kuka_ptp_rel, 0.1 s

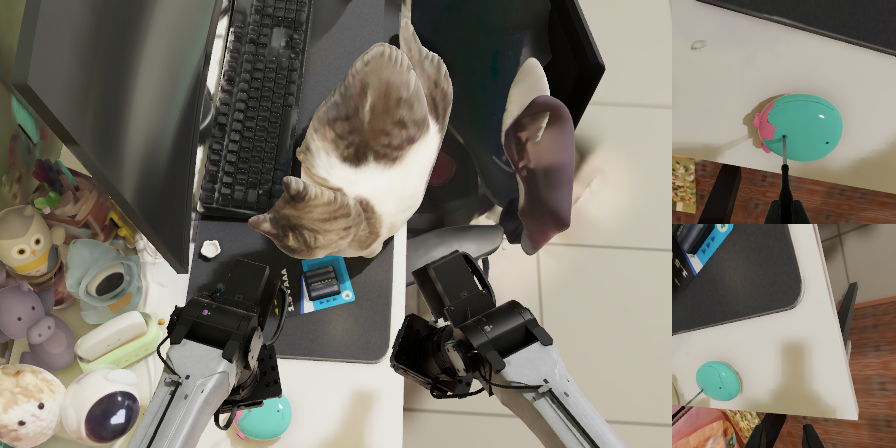R joints 18 78 60 -56 -16 51, 255 -98 133, 17 35 -92, -47 -79 -38, 22. L joints -25 92 72 -71 0 -28, 252 111 114, -1 0 -100, 4 -100 0, 7. Camera -2 30 1101, 43 -7 -90, -15 -99 0

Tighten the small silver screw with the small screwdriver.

L: PTP_REL {A1 -0.02, A2 0.00, A3 0.02, A4 -0.03, A5 -0.02, A6 9.48}
L: GRIP(0.0)
